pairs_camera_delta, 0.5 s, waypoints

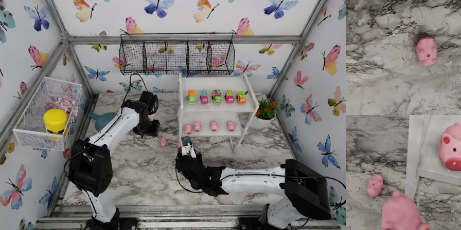R 45 149 801, -23 -42 87, 96 -22 15, 23. L -102 83 868, 13 43 90, 98 9 -18, 49. Camera 872, 1 -63 -77

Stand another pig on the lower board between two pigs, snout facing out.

R: position x=+71 y=-33 z=-22 rotation rx=+2.0 ry=+5.5 rz=+8.6 grip=-5 | L: position x=+45 y=+27 z=+46 rotation rx=-8.8 ry=-4.2 rz=+3.4 grip=+1
